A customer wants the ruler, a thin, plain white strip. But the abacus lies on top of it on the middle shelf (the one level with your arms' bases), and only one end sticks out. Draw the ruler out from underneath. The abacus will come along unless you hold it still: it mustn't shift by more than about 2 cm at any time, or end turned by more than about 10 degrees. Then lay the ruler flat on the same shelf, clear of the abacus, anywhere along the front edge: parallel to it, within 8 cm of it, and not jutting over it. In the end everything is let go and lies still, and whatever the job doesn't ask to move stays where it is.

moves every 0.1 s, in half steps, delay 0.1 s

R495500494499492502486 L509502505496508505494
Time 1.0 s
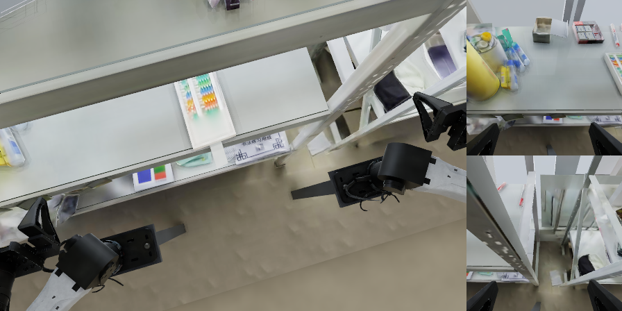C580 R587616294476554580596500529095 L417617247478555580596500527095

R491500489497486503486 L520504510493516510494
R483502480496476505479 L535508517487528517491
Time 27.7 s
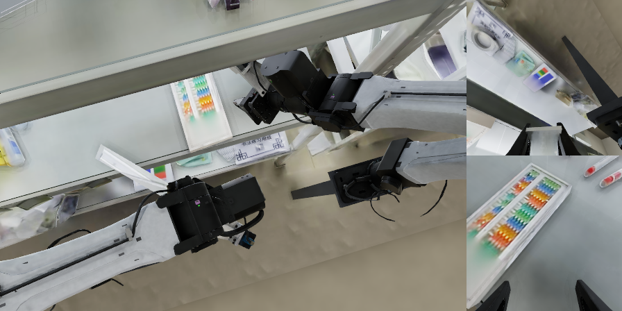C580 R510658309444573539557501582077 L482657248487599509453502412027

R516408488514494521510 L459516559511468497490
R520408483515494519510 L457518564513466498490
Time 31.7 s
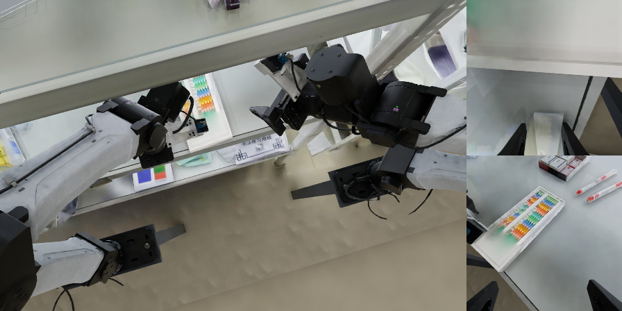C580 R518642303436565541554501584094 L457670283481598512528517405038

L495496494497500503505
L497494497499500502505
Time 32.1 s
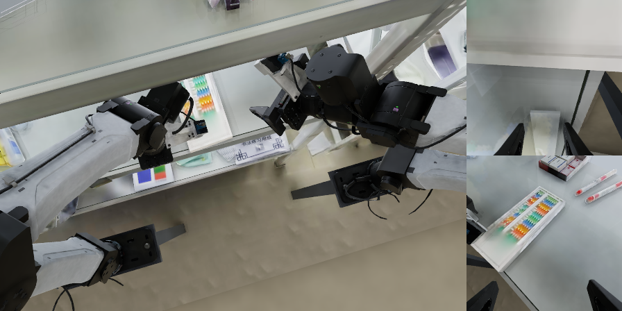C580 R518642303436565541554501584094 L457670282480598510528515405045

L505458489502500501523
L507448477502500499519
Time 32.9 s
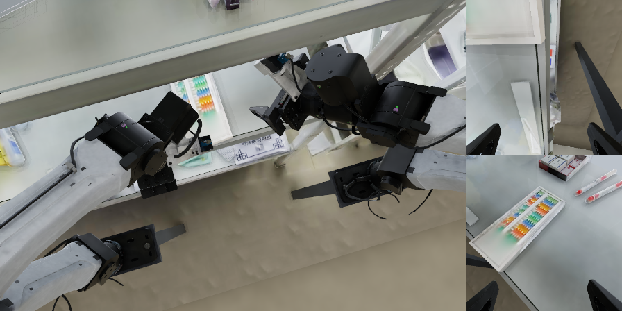C580 R518642303436565541554501584094 L461657269481598512525516404094

L491442441499490502500
L488458465497490503500
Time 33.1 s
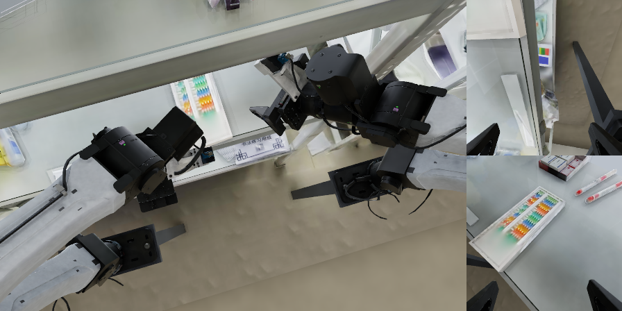C580 R518642303436565541554501584094 L461654265482598512524516404094

L493472483499492502500
L495488490500494500500
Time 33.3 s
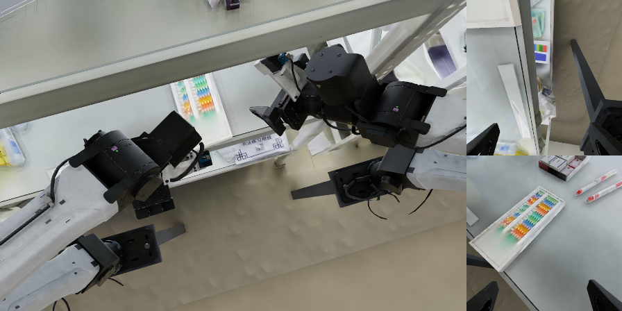C580 R518642303436565541554501584094 L460651263481597511526516405094

L498494493
L501494496
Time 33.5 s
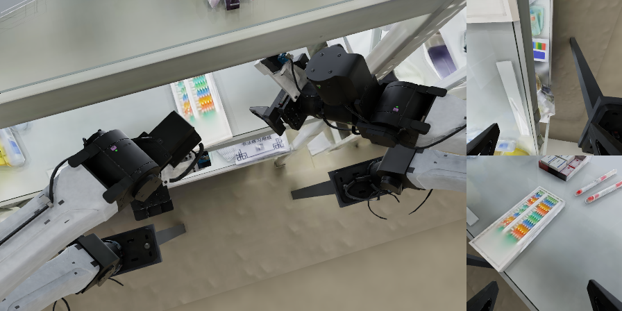C580 R518642303436565541554501584094 L460651262479597510526515405094

L502494499
L502494499
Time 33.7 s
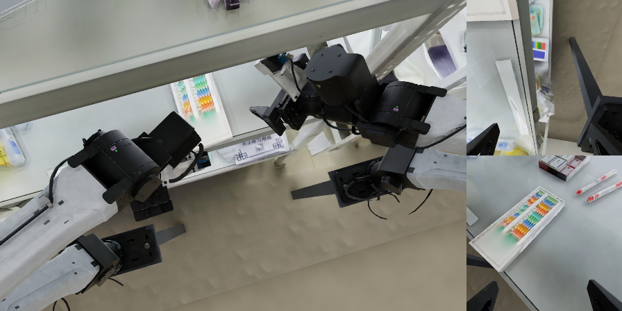C580 R518642303436565541554501584094 L459650262479597510527515405094

L502496499
hold
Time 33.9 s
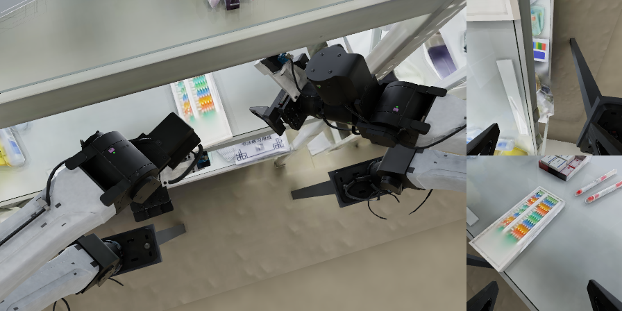C580 R518642303436565541554501584094 L460650262480597510528516405094

hold
hold
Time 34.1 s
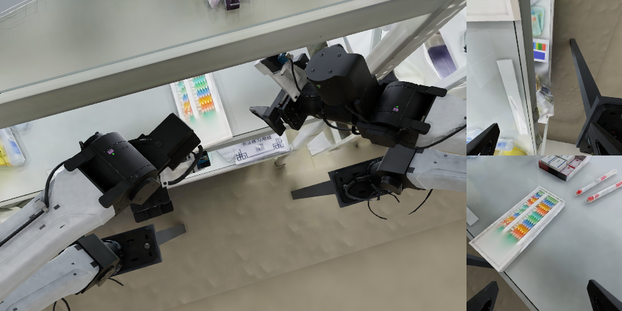C580 R518642303436565541554501584094 L460650261480597511528516405094

hold
hold
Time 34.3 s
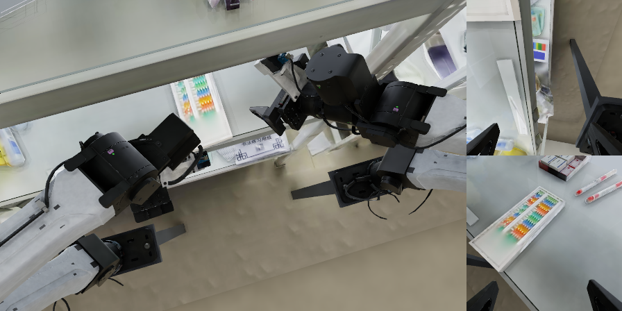C580 R518642303436565541554501584094 L460650261480597511528516405094

hold
hold
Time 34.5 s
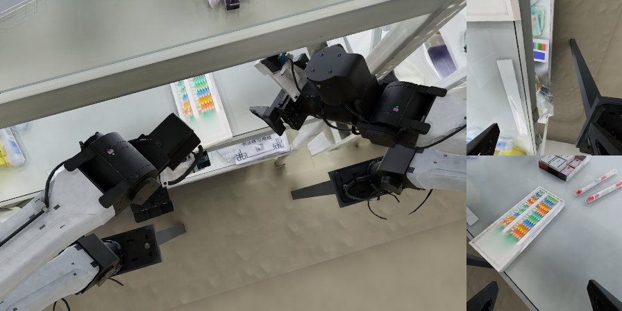C580 R518642303436565541554501584094 L460650261480597511528516405094

hold
hold
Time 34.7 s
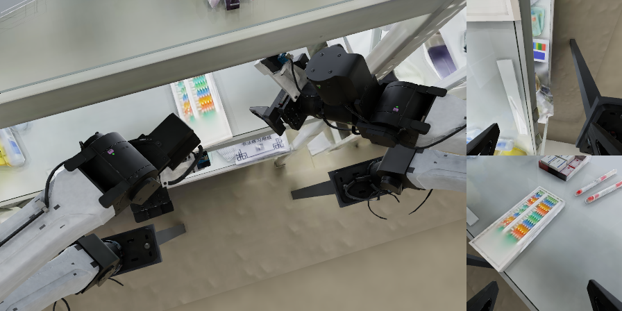C580 R518642303436565541554501584094 L460650261480597511528516405094

hold
hold
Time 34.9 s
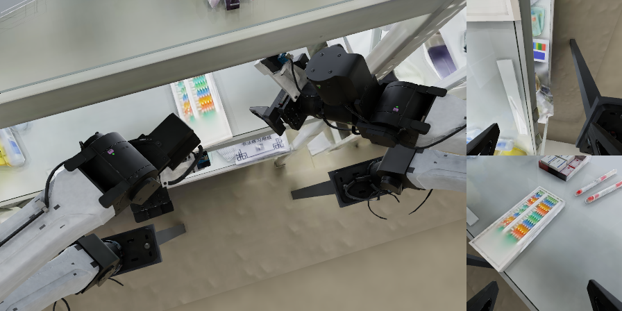C580 R518642303436565541554501584094 L460650261480597511528516405094

hold
hold
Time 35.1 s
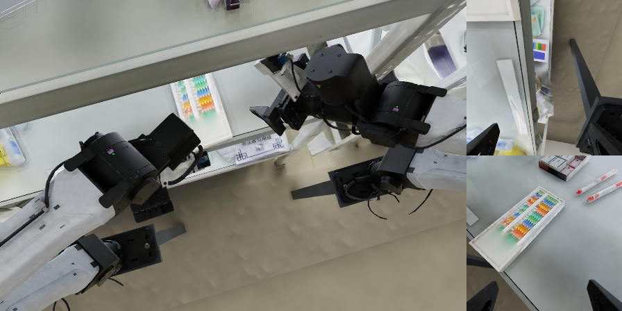C580 R518642303436565541554501584094 L460650261480597511528516405094

hold
hold
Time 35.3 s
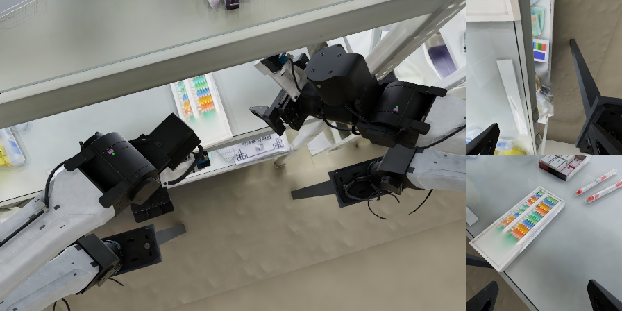C580 R518642303436565541554501584094 L460650261480597511528516405094

done
